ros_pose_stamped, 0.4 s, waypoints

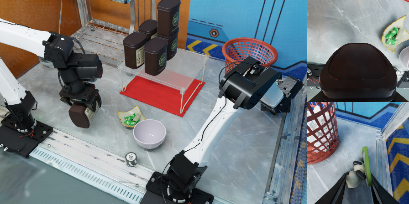R 528 -488 22, 78 6 -63, 20 -97 16, 49. L 99 96 114, 12 -7 -99, 16 -98 9, 66. Camera -437 -434 807, 66 32 -68, 44 -90 0
right_pose: {position: {x: 0.5284, y: -0.4879, z: 0.0216}, orientation: {x: 0.894, y: 0.124, z: 0.430, w: 0.028}}
right_gripper: {position: 0.0492}
left_pose: {position: {x: 0.0994, y: 0.0963, z: 0.1142}, orientation: {x: 0.994, y: 0.082, z: 0.057, w: 0.041}}
left_gripper: {position: 0.0657}

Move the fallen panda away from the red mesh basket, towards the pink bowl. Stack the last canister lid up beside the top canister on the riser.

right_pose: {position: {x: 0.4882, y: -0.4744, z: 0.0516}, orientation: {x: 0.892, y: 0.125, z: 0.433, w: 0.027}}
right_gripper: {position: 0.0064}
left_pose: {position: {x: 0.1352, y: 0.0917, z: 0.1842}, orientation: {x: 0.980, y: 0.023, z: 0.155, w: 0.119}}
left_gripper: {position: 0.0246}
